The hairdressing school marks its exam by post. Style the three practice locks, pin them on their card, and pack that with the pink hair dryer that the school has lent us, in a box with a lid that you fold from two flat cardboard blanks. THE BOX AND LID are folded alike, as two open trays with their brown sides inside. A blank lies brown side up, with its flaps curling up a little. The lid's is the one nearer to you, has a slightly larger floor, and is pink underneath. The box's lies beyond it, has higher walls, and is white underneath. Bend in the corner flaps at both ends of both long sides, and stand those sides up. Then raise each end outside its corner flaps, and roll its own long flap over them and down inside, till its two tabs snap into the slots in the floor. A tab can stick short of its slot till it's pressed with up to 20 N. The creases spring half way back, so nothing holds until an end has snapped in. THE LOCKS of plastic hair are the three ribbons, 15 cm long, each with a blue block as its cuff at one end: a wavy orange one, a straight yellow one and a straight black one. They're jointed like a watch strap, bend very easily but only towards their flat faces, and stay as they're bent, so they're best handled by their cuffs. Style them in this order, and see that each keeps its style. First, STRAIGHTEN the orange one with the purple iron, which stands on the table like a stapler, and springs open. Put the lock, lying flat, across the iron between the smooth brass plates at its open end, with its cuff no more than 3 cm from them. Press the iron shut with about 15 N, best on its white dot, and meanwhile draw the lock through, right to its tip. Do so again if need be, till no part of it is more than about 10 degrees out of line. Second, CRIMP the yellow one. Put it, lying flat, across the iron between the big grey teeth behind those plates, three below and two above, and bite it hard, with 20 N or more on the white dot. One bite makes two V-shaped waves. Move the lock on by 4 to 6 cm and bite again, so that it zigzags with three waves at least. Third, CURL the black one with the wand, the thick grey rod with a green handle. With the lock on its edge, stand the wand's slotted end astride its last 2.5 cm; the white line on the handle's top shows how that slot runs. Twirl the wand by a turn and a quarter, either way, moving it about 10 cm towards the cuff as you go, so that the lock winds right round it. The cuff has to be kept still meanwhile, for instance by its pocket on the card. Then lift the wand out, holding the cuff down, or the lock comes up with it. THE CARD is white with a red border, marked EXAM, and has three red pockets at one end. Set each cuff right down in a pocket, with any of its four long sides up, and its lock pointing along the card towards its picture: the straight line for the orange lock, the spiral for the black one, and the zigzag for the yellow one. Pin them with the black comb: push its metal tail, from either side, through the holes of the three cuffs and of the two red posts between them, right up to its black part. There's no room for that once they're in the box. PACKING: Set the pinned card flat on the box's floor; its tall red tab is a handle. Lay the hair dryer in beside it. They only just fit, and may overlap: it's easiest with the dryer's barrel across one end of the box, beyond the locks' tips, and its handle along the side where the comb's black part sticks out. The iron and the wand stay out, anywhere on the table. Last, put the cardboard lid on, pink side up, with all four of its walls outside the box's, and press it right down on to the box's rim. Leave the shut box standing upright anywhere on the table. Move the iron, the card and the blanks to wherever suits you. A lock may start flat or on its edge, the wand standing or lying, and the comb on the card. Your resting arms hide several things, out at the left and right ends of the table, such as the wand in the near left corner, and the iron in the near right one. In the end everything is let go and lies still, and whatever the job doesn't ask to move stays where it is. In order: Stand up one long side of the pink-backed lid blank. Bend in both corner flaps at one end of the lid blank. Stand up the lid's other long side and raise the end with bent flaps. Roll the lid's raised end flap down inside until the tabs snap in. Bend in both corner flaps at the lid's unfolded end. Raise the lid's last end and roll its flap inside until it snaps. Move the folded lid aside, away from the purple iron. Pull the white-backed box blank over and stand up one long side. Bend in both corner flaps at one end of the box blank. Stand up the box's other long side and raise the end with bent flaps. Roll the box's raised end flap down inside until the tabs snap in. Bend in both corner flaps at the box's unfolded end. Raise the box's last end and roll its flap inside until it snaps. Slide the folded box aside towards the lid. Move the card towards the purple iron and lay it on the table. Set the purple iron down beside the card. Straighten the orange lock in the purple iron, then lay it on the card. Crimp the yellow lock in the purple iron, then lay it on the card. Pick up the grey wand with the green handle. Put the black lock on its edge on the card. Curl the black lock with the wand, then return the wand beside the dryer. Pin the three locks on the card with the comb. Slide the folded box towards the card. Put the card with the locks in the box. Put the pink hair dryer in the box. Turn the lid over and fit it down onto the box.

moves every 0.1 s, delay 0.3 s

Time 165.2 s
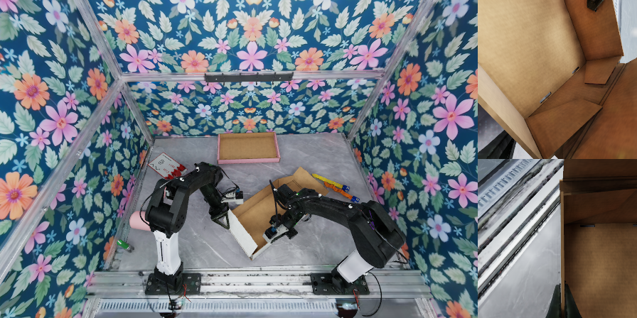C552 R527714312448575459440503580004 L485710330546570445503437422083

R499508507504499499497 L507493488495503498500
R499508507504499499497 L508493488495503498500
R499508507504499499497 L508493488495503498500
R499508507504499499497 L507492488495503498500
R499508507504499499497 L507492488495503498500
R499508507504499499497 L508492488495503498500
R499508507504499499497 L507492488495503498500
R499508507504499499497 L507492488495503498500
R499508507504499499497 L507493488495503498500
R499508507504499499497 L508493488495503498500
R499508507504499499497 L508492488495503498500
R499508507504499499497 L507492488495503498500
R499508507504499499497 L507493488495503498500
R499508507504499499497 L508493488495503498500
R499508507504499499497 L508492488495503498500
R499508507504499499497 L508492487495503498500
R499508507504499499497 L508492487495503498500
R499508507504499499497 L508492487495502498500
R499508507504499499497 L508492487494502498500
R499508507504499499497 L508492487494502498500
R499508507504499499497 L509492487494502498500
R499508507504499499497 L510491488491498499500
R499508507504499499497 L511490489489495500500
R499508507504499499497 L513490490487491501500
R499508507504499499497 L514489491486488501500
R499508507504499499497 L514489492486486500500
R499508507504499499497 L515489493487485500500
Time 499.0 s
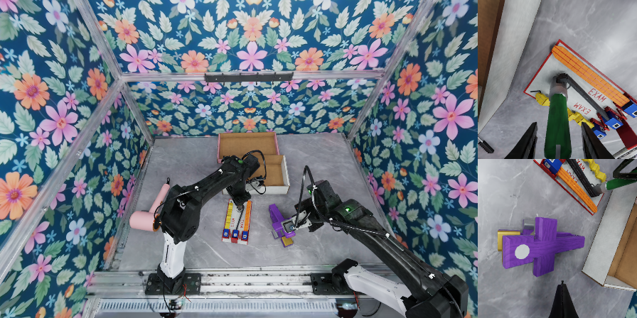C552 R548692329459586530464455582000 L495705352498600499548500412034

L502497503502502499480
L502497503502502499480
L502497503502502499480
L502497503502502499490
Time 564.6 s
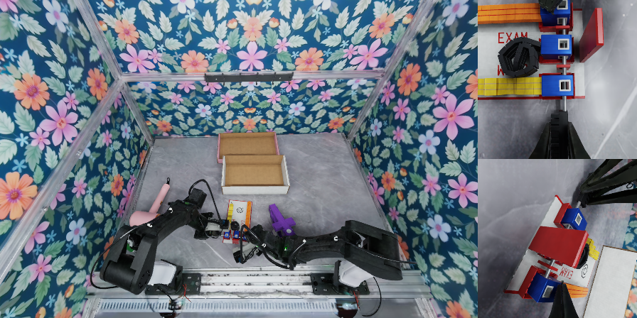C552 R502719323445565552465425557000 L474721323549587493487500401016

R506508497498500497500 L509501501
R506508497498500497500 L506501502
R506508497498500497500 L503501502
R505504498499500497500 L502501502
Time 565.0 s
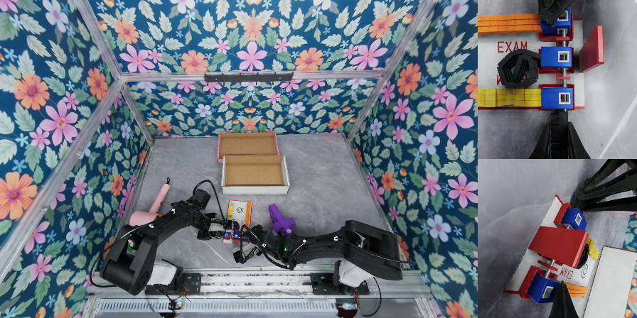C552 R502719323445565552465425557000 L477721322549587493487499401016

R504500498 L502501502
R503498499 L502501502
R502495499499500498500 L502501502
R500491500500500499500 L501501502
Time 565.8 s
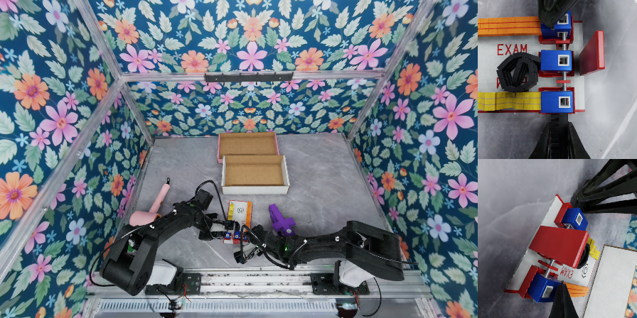C552 R503719322446567552464426557000 L478721322549587493487499401016

R496489502 L499501502
R496489502 L499501502
R496489502 L499501502
R496489502 L499501502
R496489502
R495489502
R494489502501500503500
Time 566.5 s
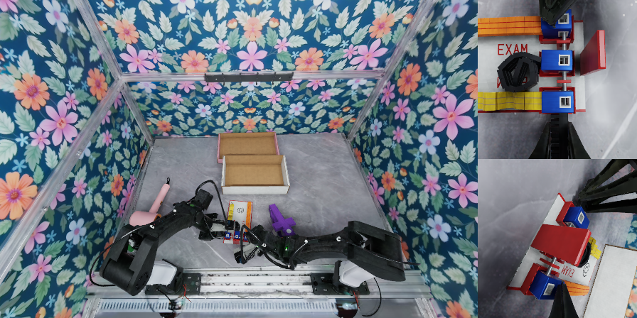C552 R503719322447567552463427557000 L477721322548587493487499401016

R493489503501500504500
R492489503501500504500
R492489503501500504500
R492489503501500504500
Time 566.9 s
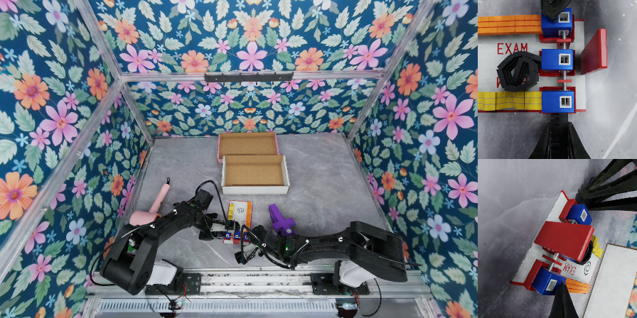C552 R504719322448568551462428558000 L477721322548587493487499401016

R492489503502500505500
R492489503502500505500
R492475503502500505500 L500500500501500500514
R492461503502500505500
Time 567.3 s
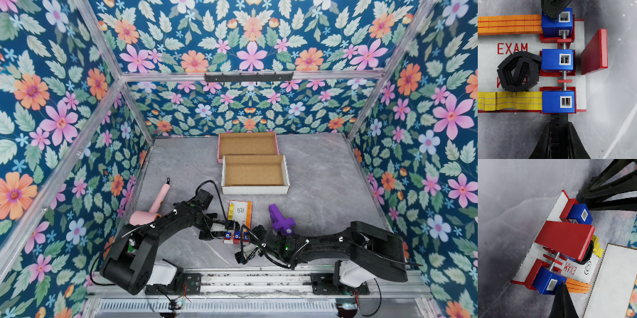C552 R504719322449569551462428558000 L477721322548587493487499401016

R493447505502500506500 L500500500501500500515
R493439507502500507500
R495456506502500505500
R505465510500501503514 L497494499
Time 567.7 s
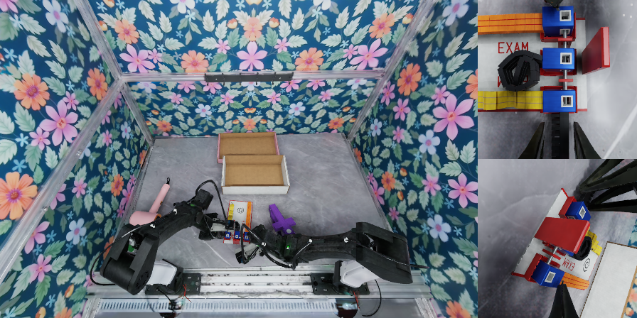C552 R504713322449569551461428558000 L477721323548588494487500401030

R513469515499502501506 L494488499
R517460521499503503500 L491482500
R513459522498506506500 L489475501
R511467521496508507506 L487470500
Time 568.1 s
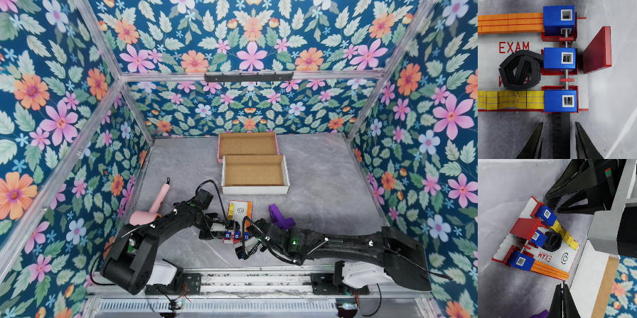C552 R508702324450570551464429561005 L476721323548588494487500401031

R511482521492511507510 L490478497
R511490522489514508508 L495486493497501499500
R509490524487517510510 L499494491497501499500
R506490525487519512507 L500495493497501498500
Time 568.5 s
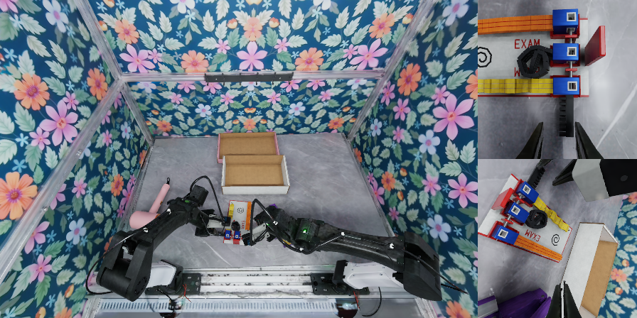C552 R515696331453572551472433569010 L473714325547588497488503401031

R505492526487520512510 L501495496
R506495526486520511506 L501495497
R506496527487521511508 L502495497
R506494527487521511505 L502495498
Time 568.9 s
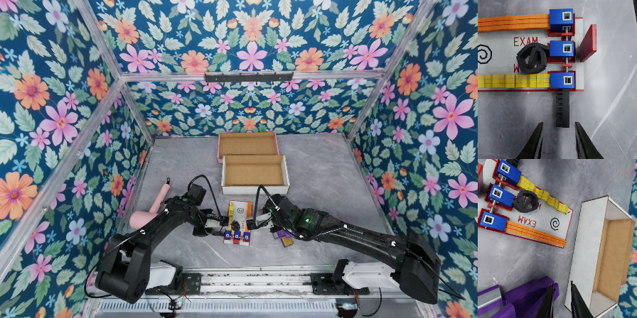C552 R521696338460577549491443582022 L472714324547588495487501401031

R506495527488521511506 L502495498
R506495528489522511500 L502495498
R507495528489522510500 L502495498
R507496528490523510500 L502495498
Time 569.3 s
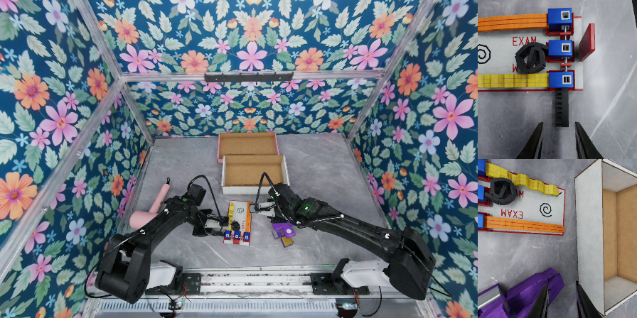C552 R525698344465582546510455588029 L472714324547588495487501401031

R507495529490523510500 L503495498
R508496529491524509500 L503495499
R508497530491524508500 L502496499
R509497530492524508500 L501497500
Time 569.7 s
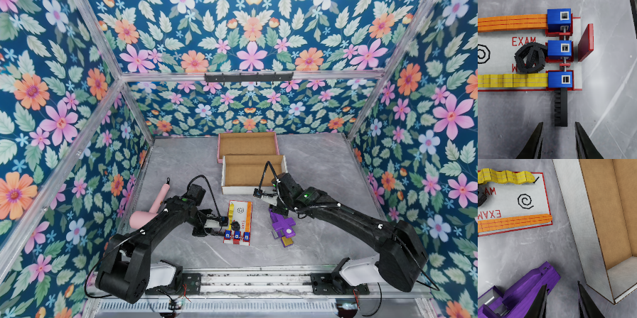C552 R530699350472586543534467588031 L472714323547588494487500401031

R510498530492525508500 L501498500
R511498530493525507500 L501498500
R510498530494525507500 L501498500
R510499530494526507500 L501498500
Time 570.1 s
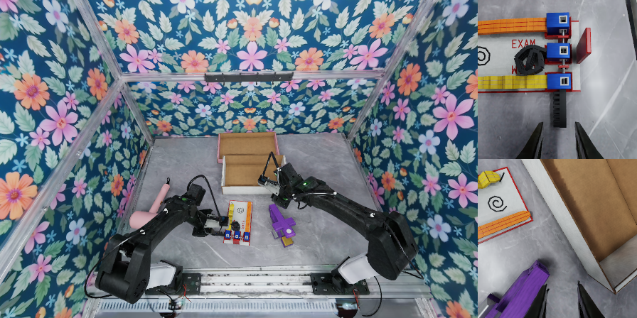C552 R536700358478590539556479580031 L473713323548587493487500401031

R511499531495526506500 L501498500
R512499532495527505500 L501498500
R513500532496527505500 L501498500
R515500532496527504500
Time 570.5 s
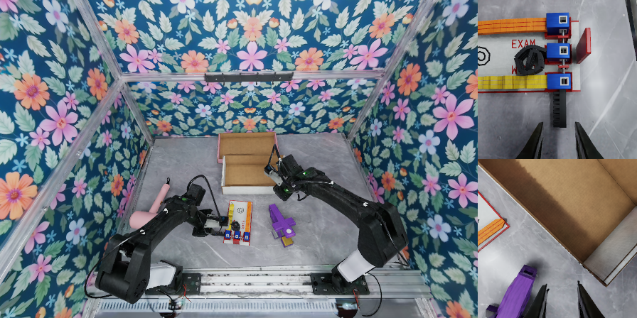C552 R541702365485593534578490562031 L473713323548587494487500401031

R516501531497528503500
R516501532497528502500
R511500525499520501500
R512500523500519500500
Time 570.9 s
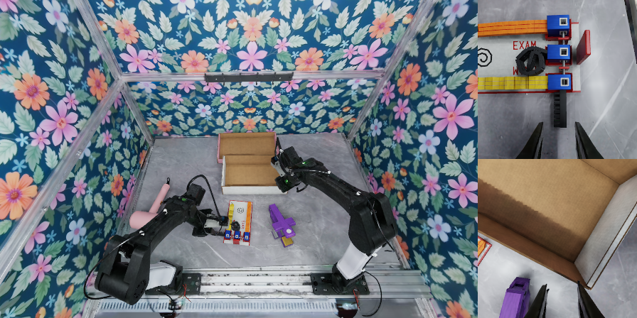C552 R545702371489595530590496543031 L473713323549587494487500401031

R512500522500518500500
R512500525501518500500
R510500522502513500500
R509500519502511499500
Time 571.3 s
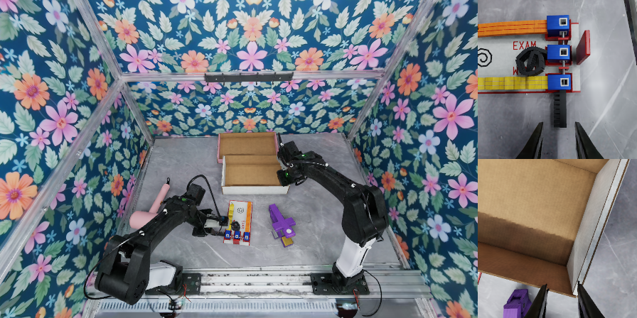C552 R548703376494596527597499525031 L473713323549587494487500401031

R508500518502510499500
R507499521502510499500
R509500521502511499500
R509501520502511499500
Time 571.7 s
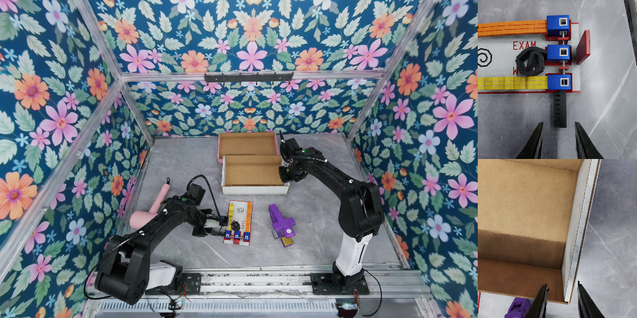C552 R550704379497597525599500512031 L473713323549587494487500401031

R509501519502510499500
R507500517503507499500
R505499515504505498500
R504499513504503498500
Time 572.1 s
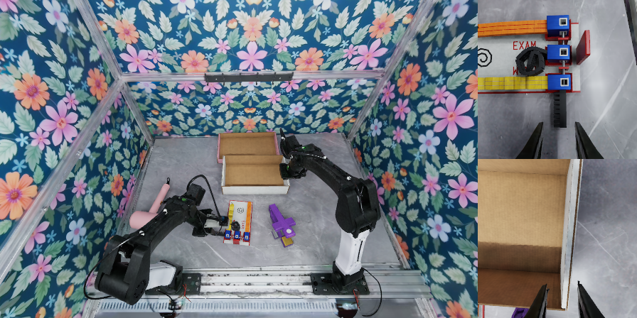C552 R552704381498597523600501503031 L473713323549587494487500401031

R503499513504502498500
R502499514504501498500
R502498514505501498500
R502499514505501498500
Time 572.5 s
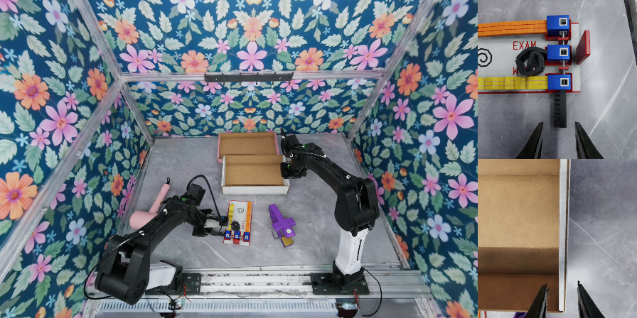C552 R553704381499598522600501500031 L473713323549587494487500401031

R502499514505501498500
R502499514505501499500
R502499514505501499500
R501499514505501499500
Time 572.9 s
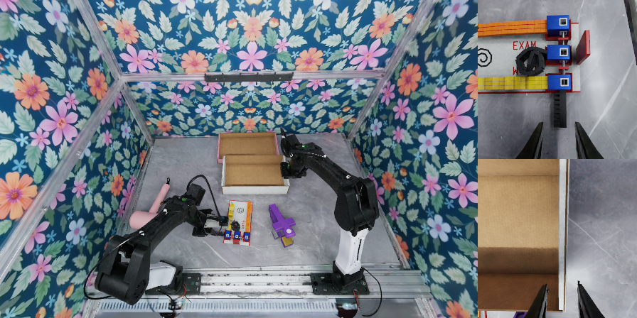C552 R553704381500598522600500500031 L473713323549587494487500401031

R501499513505501499500
R501499514505501499500
R501508512505502499500 L503491499498495502500
R501518510505503499500 L505483498496490504500
R501523510504503499500 L506484497494485506505
R501522511504503498500 L505491496493482508505
R500518516506502499500 L502502494490479510505
R500520517506501499500 L502505495489476512500
R501517515505501498500 L503504498490474512500
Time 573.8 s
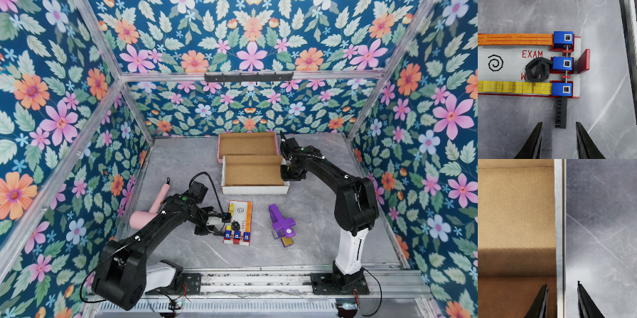C552 R553709380500598521600500498031 L476707323548587496496498400036

R501512514505501498500 L505503500491473512500
R501507513505501498500 L504505500491472512505
R502505512505501498500 L504506500491471513505
R502505511504500498500 L504507500492470513500
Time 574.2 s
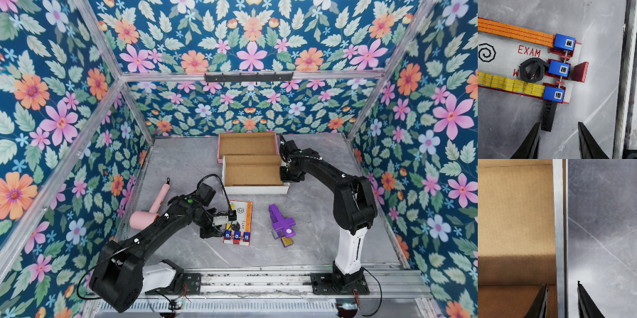C552 R553713382500598522600501497031 L480706320541591495518487403039

R502505510504500498500 L504507501492470513500
R502505510504500498500 L504507502494470513500
R502505510504500498500 L504506502494470513500
R502505510504500498500 L504506502495470513500
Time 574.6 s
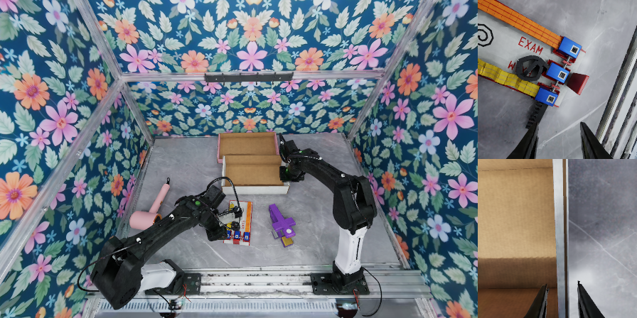C552 R553713382500597522600501497031 L483707317533594495542481411042

R502505510504500498500 L503506502495470513500
R502505509503500498500 L503507502496470513500
R502504506 L503507501497470513500
R501502503 L503507501498470513500
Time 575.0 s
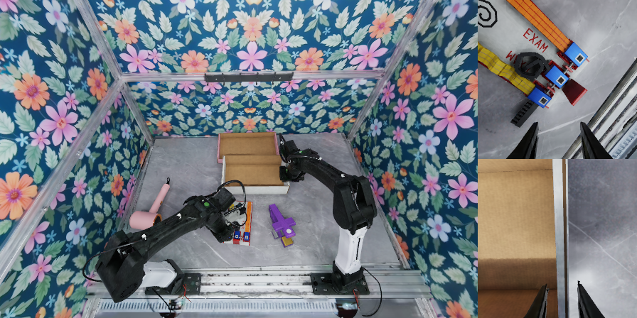C552 R553713383501597524600500497031 L486707316525597496564480426042

R501500502 L504506501499469512500
L503506502499469513500
L503506502500469513500
L499506503501477511500
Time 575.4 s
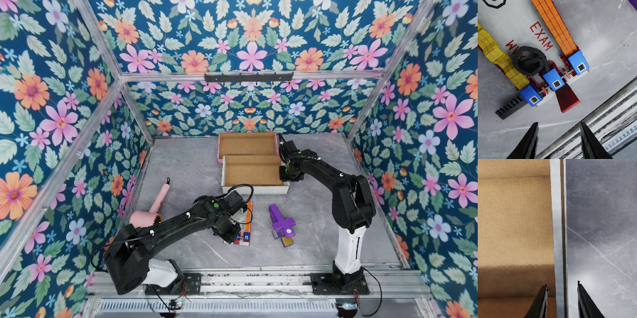C552 R553714384501597525600499496031 L489707315519598496580482443042

L498506503501479510500
L497506503502480511500
L498506503502484510500
L499508503502484510500
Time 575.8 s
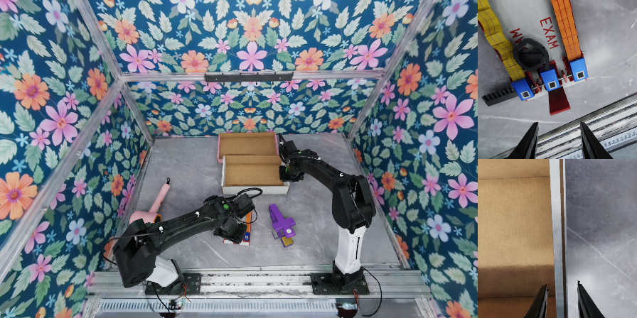C552 R553714384502597525600499496031 L492707314513599497592487463042

L498510503502483510500
L499511503502481511500
L497510503502486509500
L495508504503491508500
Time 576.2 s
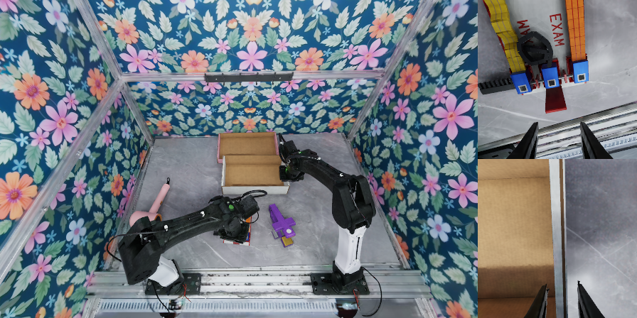C552 R553714384502597525600499496031 L494707313508600497597491477042

L493506505503495507500
L493506505503497506500
L494506505503498506500
L493506505503498506500
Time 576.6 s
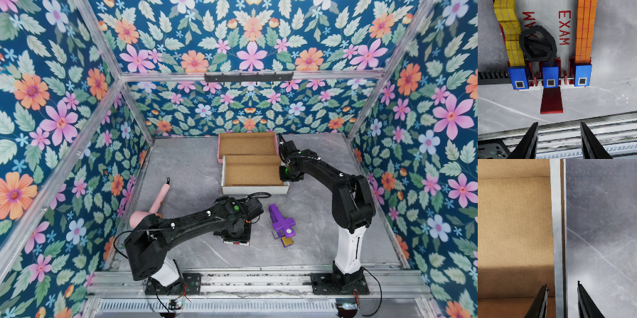C552 R553714384502597525600499497031 L495708312505600497599494488042

L493506505503499506500
L493506505503499506500
L493506505503499506500
L494506505504499506500
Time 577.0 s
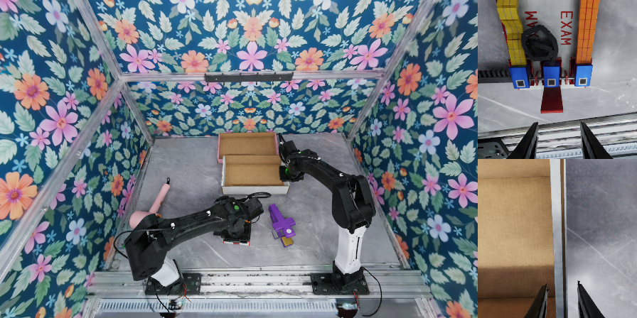C552 R553714384502597525600499497031 L495708312505600497599494488042

L494506505504499506500
L494506505504499506500
L494506505503500506500
L494506506503500506500
L494506506503500506500
L493507505503500506500
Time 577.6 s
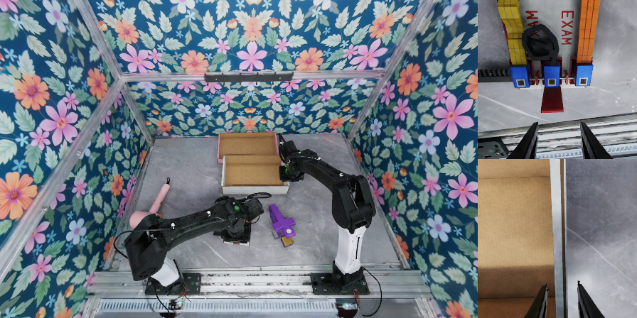C552 R553714384502597525600499497031 L495708312505600497599495489042

L493507505503500506500
L493507505503500506500
R499500501500500500468 L493513504503500506500
R499500501500500500468 L492518504503500506500
R500500501500500500487 L492522503503500506500
R500500500500500500491 L491524502503500506500
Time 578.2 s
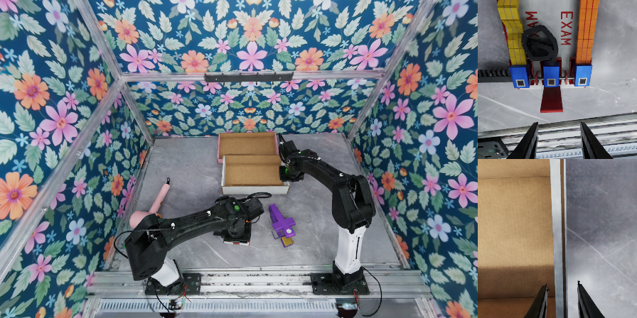C552 R553714384502597525600499497013 L495708312505600497599494489042

R500500500500500500491 L492521502503500506500
R500499500500500500491 L493519503503500506500
L494519504503500506500
L492521504503499506500
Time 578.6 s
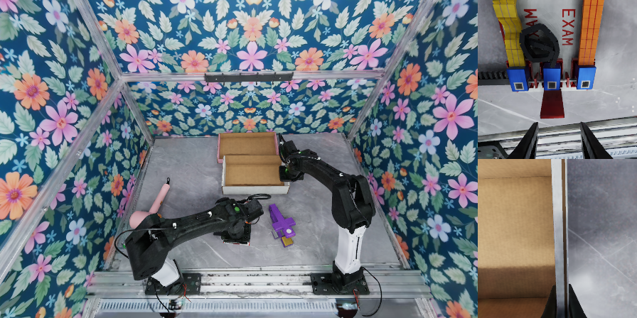C552 R553714384502597525600499497010 L495711312505600497599495489042

L491522503503499506500
L490521502503499506500
L490521502503499507500
L490521502502499507500
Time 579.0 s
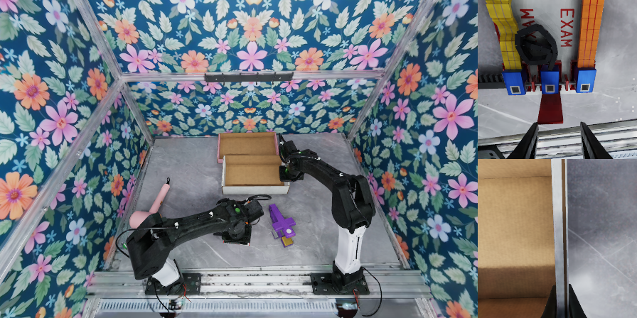C552 R553714384502597525600499497010 L495711312506600497599494489042

L490521502502500507500
L490521502502500507500
L490521502502500507500
L490521502502500507500
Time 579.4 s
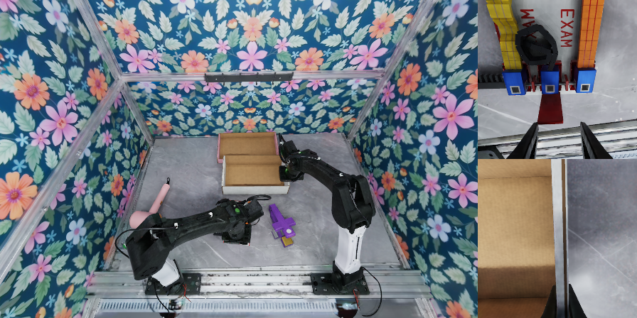C552 R553714384502597525600499497010 L495711312506600497599494489042

L490521502502500507500
L490521502502500507500
L490521502502500507500
L490521502502500507500
L490521502502500507500
L490521502502500507500
L490521502502500507500
L500500500500500500500
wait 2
L500501502
L499501503
L497506504502500502500
L495510505503500504500
R500501500 L494512505503499504500
L494512504503499504500
L492515504503499506500
L491517505503499506500
L490520505504499507500
L488523506504499508500
L488523506504499508500
L488523506504499508500
L488523506504499508500
L488523506504499508500
L488523506504499508500
L488523506504499508500
L488523506504499508500
L488523506504499508500
L488523506504500508500
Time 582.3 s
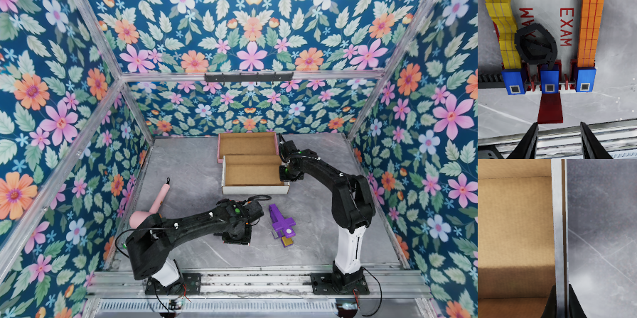C552 R553714384502597525600499497010 L496711312506600497599494489043

L488523506504499508500
L488523506504499508500
L488523506503499508500
L488523506503499508500
L488523506503500508500
L489523505503500508500
L500500500500500500500
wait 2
L500501502
L499499503502500501507
L497497503502499503507
L495495503502499504509
L493493504502499506506
L490494503503499507509
L488495503503498508506
L488498502502498508500
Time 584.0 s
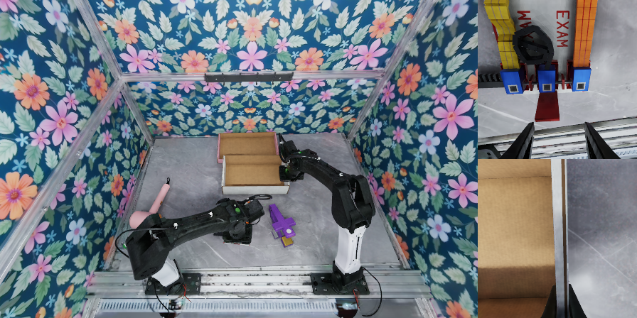C552 R553714384502597525600499497010 L497710312507600498599493489053

L490499501502499507500
L492501501502499506500
L492502501502500505500
L493502501502500505500
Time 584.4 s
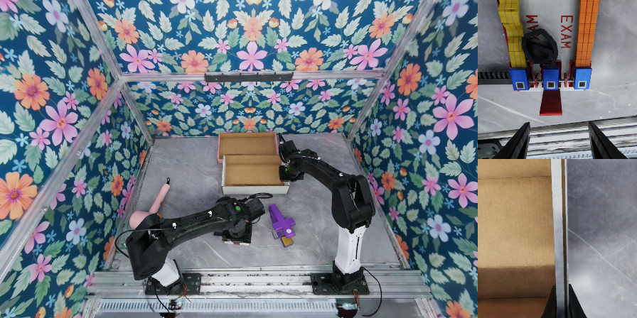C552 R553714384502597525600499497010 L495708313504600499599495490059

L493502501502500505500
L493502501502500505500
L493502501502500505500
L493502502502500504500
L494502502502500504500
L494502501502500504500
L494502502502500504500
L494502501502500504500
L494502501502500504500
L494502501502500504500
L494502502502500504500
L494502502502500504500
L494502501501500504500
L494502501501500504500
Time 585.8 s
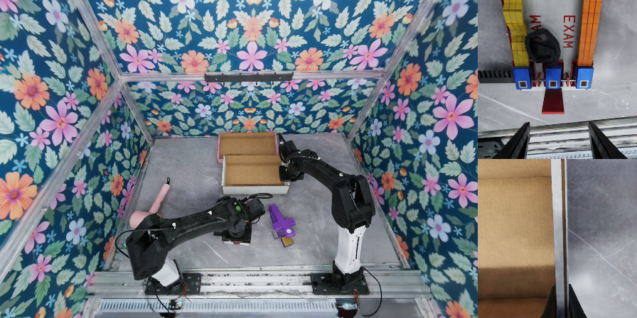C552 R553714384502597525600499497010 L495708313503600499599497490059

L495502500501500504500
L495502500501500503500
L496502501501500503500
L495502501501499503500
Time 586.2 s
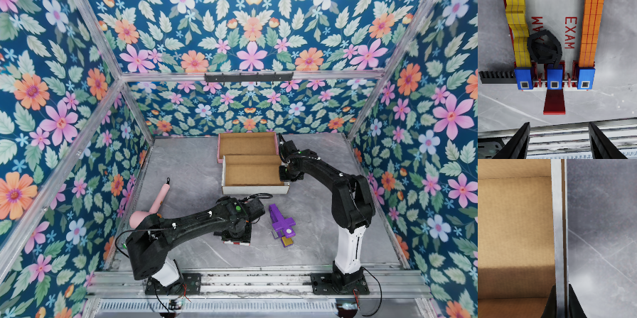C552 R553714384502597526600499497010 L495708313503600500599497490059

L496502501501499503500
L496502501501499503500
L496502501501500503500
L496502501501500503500
L495502501501500503500
L496502501501500503500
L496502501501500503500
L496502501501500503500
L496502501501500503500
L496502501501500503500
L496502500
L497502500
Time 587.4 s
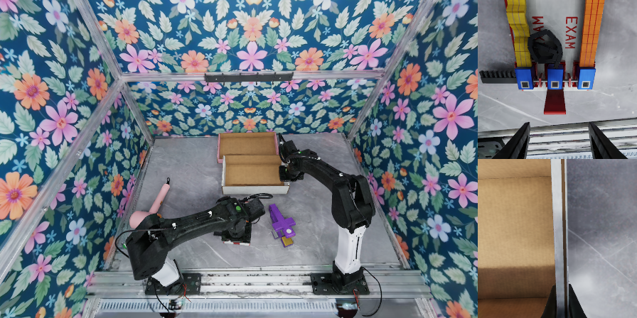C552 R553714384502597526600499497010 L495708313502600500600498490059

L498502500
L498502500
L498502499
L499502499
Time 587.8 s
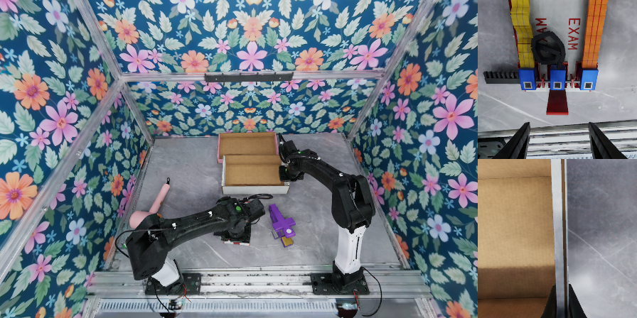C552 R553714384502597526600499497010 L494708313501600501600499490059

L499502499
L499502499
L498502499
L498502500
L499502500
L499502500
L499502500
L499502499
L499502500
L499502500
L499502499
L499509500
L498515500
L498517500
L498519500499500501494
L499517501500500500494
L500516501500501500495
L499513501
